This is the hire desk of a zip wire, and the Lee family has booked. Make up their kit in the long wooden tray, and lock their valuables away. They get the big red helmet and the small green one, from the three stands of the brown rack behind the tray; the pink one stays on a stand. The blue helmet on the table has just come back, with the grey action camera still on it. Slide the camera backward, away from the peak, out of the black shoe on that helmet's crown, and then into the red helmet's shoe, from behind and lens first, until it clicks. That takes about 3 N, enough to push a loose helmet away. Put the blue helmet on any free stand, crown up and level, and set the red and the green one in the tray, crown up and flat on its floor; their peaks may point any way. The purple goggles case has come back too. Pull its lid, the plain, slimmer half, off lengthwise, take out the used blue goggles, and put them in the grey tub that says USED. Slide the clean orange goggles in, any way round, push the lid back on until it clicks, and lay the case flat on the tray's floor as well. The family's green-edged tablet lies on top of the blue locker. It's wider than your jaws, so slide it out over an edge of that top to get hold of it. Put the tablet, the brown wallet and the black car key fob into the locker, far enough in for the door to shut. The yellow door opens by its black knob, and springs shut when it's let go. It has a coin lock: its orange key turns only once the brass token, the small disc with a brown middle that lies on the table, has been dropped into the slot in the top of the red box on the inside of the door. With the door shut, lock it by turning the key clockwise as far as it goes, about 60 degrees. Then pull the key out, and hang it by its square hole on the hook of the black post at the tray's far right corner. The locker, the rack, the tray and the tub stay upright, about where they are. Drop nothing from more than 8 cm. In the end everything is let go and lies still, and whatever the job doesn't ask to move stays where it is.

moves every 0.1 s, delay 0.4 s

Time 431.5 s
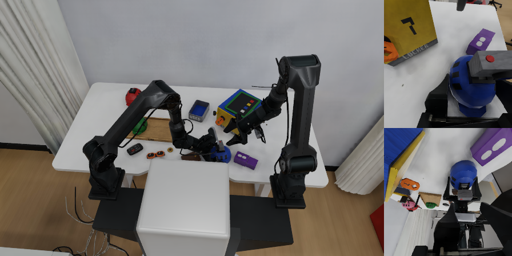C549 R533717427435576500507506400061 L528744425575565513518500402086

R501501501 L501500503
L500501503
L501500503
hold
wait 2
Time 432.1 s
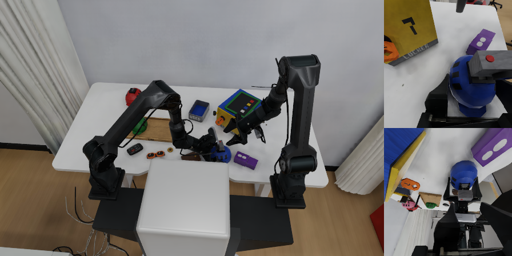C549 R534717427435576500507507400061 L528744425575565514518500402086

hold
R496508498499497499500
R493515496498495498500
R494513497498496499500
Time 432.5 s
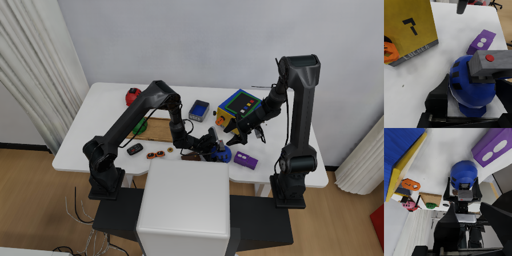C549 R534717427435576501507507400061 L529744425575564514518500402086

R494513498498496499500
R494512499498497499500
R494512499498497500500
R494510498499497500500
R496506499
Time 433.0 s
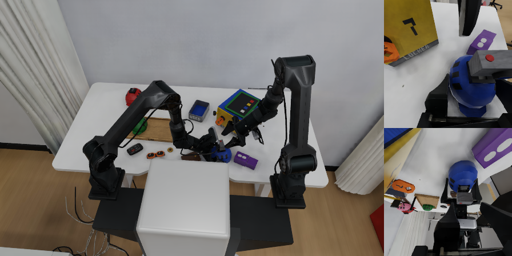C549 R532721426436577496511505401061 L529744425575564514518500402086

R496505500499498500500
R496506500
R496508500498498500500
R495508498
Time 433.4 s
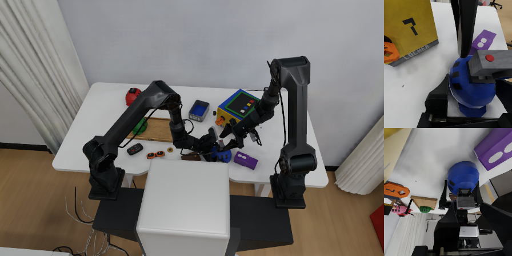C549 R530725426437577493514503401061 L529744425575564514518500402086

R497505499
R498502499
R499501500500499500460
R499501500500500500460
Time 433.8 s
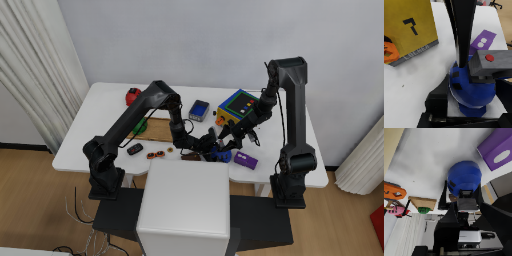C549 R529727426437577492516502401061 L529744425575564514519500402086

R500501500499500500460
R500501499499500500463
R500500499499500500463
R500500500500500500463
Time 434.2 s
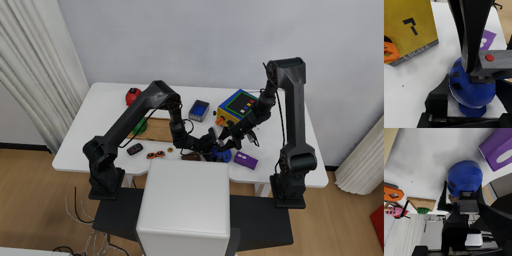C549 R528727425437577491517502401042 L529744425575564514519500402086

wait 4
R507500501
R515501502
R519501503
R521501503
R520501503
R514501501
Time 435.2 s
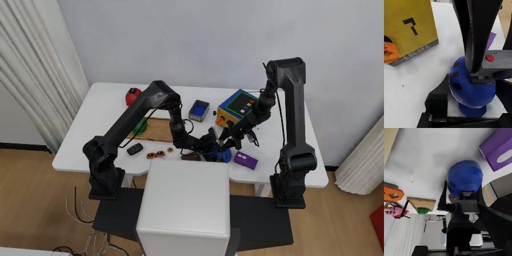C549 R528727426437577491517502401038 L529744425575564514519500402086

R511501501
R511501501
R512501501
R512501501
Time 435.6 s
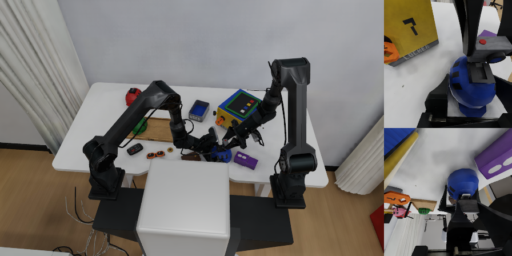C549 R534727427436577490517502401038 L529744425575564514519500402086

R512501501
R509500500
R505499500
R503499500
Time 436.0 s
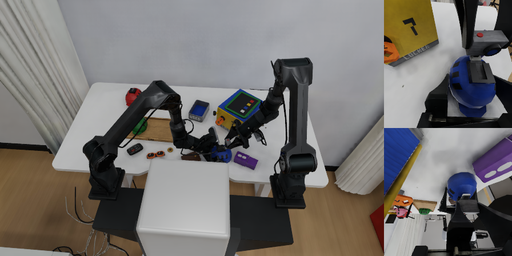C549 R536727427437577490517501401038 L529744425575564514519500402086

R502499500
R502499500
R501499500
hold
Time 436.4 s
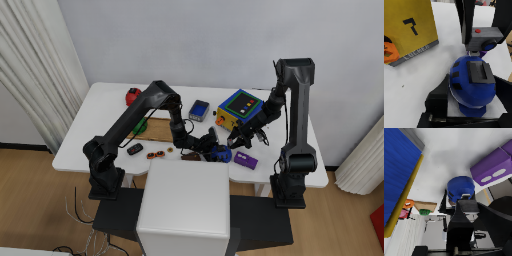C549 R538728427437577490517501401038 L529744425575564514519500402086

hold
hold
R505484499 L491490503500498500490
R510469498 L483480506500497500490
R513457496 L483459512503494499490
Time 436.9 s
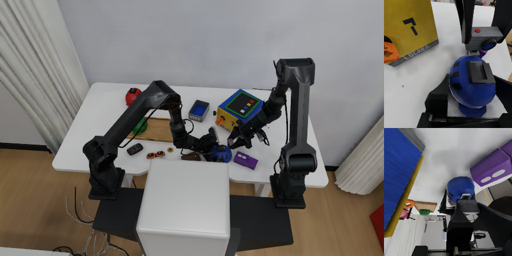C549 R539728427437577490517501401038 L529744425575564514519500402086

R513454493 L491438517506492496490
R508469493 L500430522509491493490
R503484494 L504432524509491491490
R500494495 L503439523509491491490
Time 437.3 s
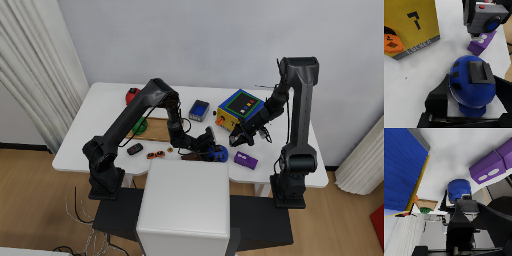C549 R541722428437577491518504402038 L523743425572568515521498402087

R499497496 L504456516507494493490
R499498497 L500461522506493494490
R499498497 L495462529506490494490
R499498498 L491459535507488494490
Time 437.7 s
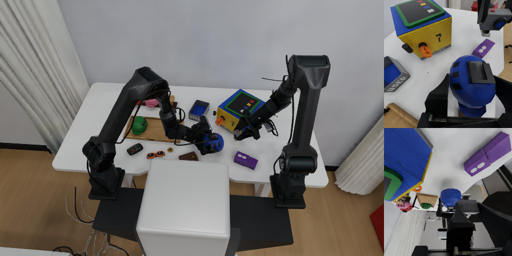C549 R544713427437577491518503402038 L519727430571566526532503405087

R499498499 L496465528507491493490
L495468530506490494490
L492469534506489494490
L488468539506487494490
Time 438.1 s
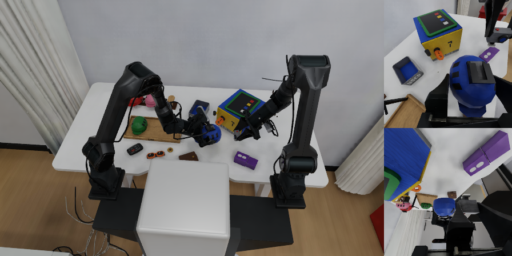C549 R544713427437577490518502402038 L515719436568565535541506409087

L494470532506490494490
L493472533506490494490
L492472537506489494490
L489470543507487494490
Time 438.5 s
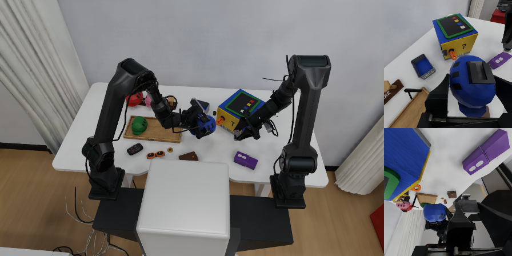C549 R544713427437577491517502402038 L510715445563563545552508415087

L495470537507490493490
L495470538508490493490
L493470542508489493490
L490469547508488494490
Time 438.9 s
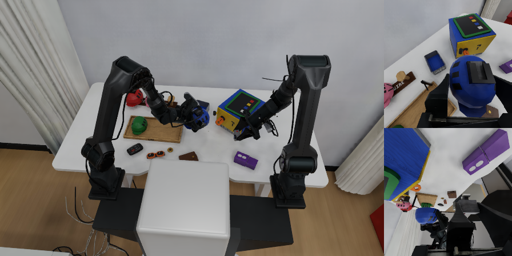C549 R544713427437577490517502402038 L503713453556564552563508423086

L494471538508491494490
L493473538508491494490
L491473540508490494490
L488473546508488494490
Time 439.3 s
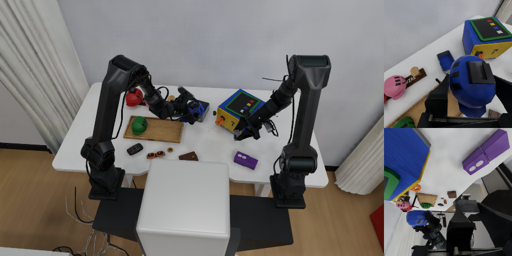C549 R544713427437577490517502402038 L497711463550562560573508432086

L492476537507491495490
L491479537506490495490
L488480540506489495490
L486480546507488494490
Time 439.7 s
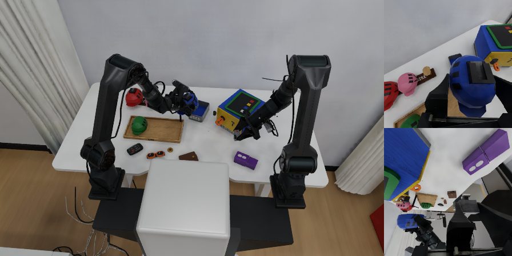C549 R544713427437577490517502402038 L491709473543560567581508441086

L490480537507491495490
L489483537506491495490
L488487540506490495490
L486490545506488495490
